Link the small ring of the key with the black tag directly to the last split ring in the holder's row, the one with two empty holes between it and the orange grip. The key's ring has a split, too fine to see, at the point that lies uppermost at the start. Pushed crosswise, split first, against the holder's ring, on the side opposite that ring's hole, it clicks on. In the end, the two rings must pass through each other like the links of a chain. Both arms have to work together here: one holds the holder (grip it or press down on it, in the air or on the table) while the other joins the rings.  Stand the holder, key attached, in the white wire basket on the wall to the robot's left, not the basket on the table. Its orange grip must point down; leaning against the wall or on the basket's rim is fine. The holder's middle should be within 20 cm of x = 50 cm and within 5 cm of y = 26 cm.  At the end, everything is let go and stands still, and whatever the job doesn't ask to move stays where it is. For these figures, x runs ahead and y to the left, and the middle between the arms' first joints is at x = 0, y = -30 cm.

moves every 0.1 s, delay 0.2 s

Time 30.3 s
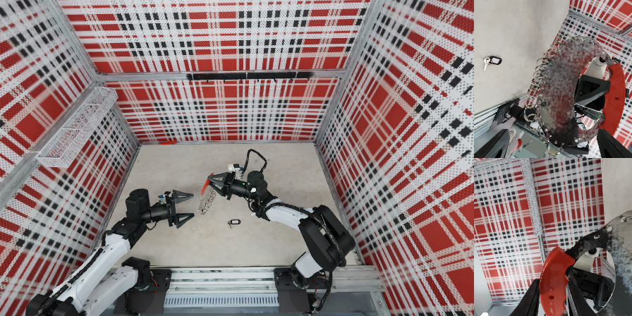C550 R470654355404497529492598484028 L457670336591526534508412546087

L514500510503497499500
L515497509505498498500
L511497508504498498500
L509497507503498498500
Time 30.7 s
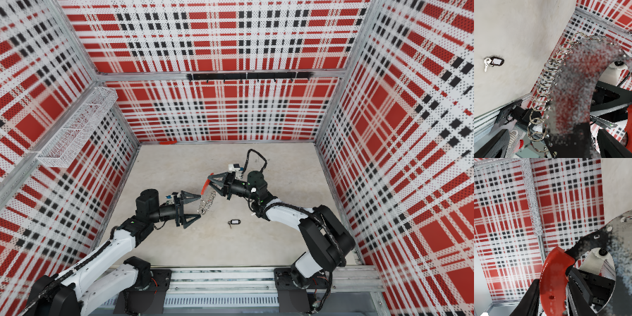C550 R470654355404497529492598484028 L463674337590528532510413548087

L509496506503498498500
L510496505503499498500
L510497505502499498500
L507496505502499498500
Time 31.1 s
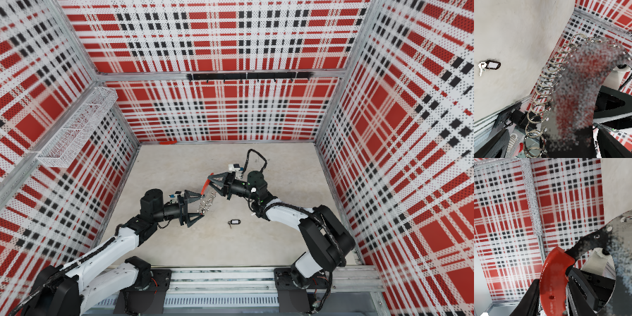C550 R470654355404497529492598484028 L466675339590528533510412547088

L507495504502499498500
L508494504503499498500
L507493503503500497500
L505492503503500497500
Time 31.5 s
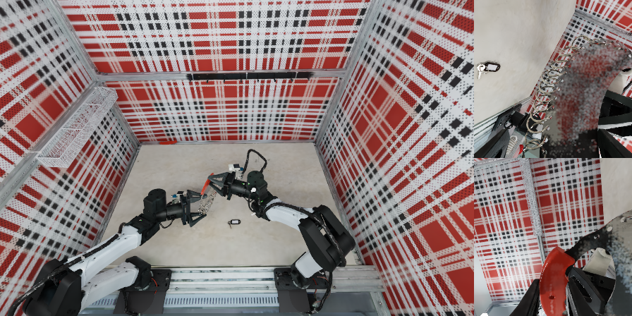C550 R470654355404498529493598484028 L467676339590529533511412547088

L503491503503499497500
L502492502502499498500
L502493502
L503493501502500498460
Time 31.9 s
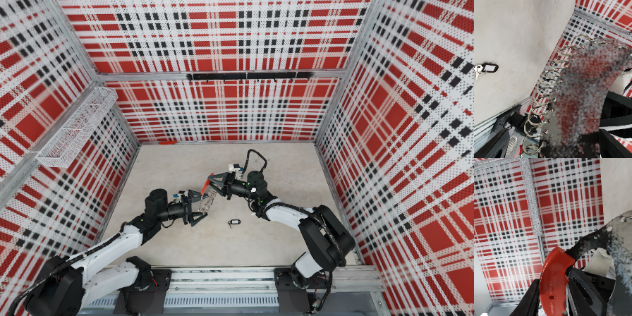C550 R470654355404498529493598484028 L468676340590528534510412547088

L503493501502500498460
L502496500501501499469
L502496500501501499469
L502496500501501499469
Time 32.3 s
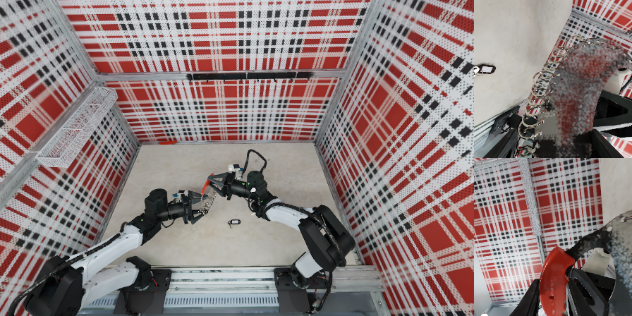C550 R470655355404498529493598483028 L468675340590527535509411546071

L502496500
L501497500
L501497500
L501497500
L501497500
L501497499
L501497499
L501497499
L501497499
L501497499
L501497499
L501497499
L501497499
R500499500500500501517 L501497499
R500499500500500501517 L501497499
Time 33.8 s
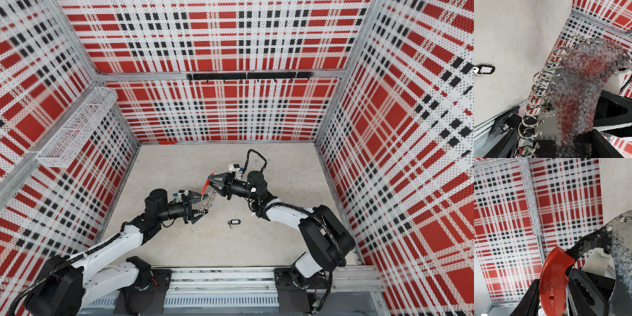C550 R470655355404498529493598483028 L468675340590527535509411545071

R500500500500500500514 L500498499
R499507498497499498500 L498499503
R499508498497499498500 L497500503
R499508498497499498500 L497501504
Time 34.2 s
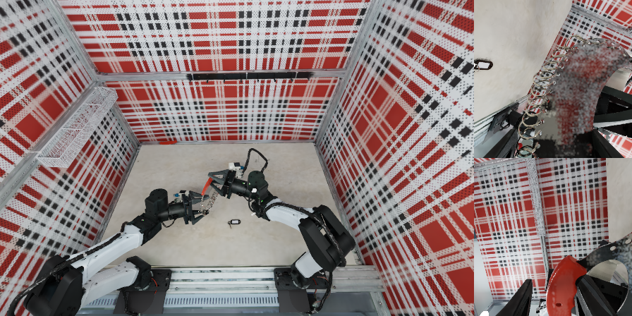C550 R471652356405494531490599487044 L469675339591526532509412546071

R513508495497499498500 L498500503
R528508492497499498500 L498500502
R539515488500499494500 L498501502
R542522485504499491500 L498502502
R527525484504497490500 L498503502
